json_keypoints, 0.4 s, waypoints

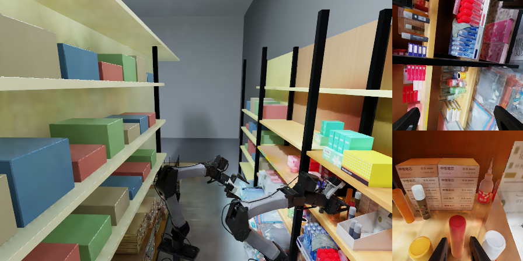R 132 -489 80, 32 -93 -19, -95 -33 1, 29. L 224 -53 15, 7 -90 -43, -31 39 -87, 92. Camera -841 -213 574, 91 37 -21, 38 -93 0
{"right": {"points": [93.9, -377.1, 102.6, 155.1, -480.7, 79.8, 109.0, -496.6, 80.3]}, "left": {"points": [215.4, 55.3, 65.8, 206.4, -31.2, -33.9, 240.8, -74.6, 63.1]}}

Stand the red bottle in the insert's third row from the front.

{"right": {"points": [99.6, -394.1, 101.6, 162.2, -497.3, 81.5, 117.5, -513.5, 81.8]}, "left": {"points": [215.4, 55.3, 65.8, 206.3, -31.2, -33.9, 240.8, -74.5, 63.0]}}
